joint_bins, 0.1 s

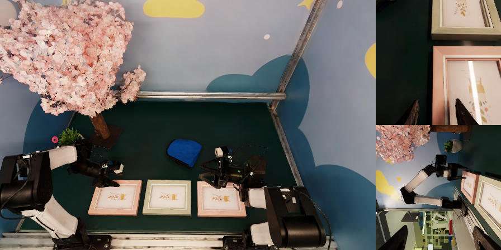R joints 2 80 13 66 -82 89, 218 -133 177, 12 99 0, -2 0 -100, 84. L joints 8 97 48 -48 43 100, 247 226 40, 0 -68 -73, -100 0 0, 48. Camera -130 -75 868, 64 0 -77, 1 -100 0

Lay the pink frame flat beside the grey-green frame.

128 128 128 128 128 128 229 128 129 128 128 128 128 132
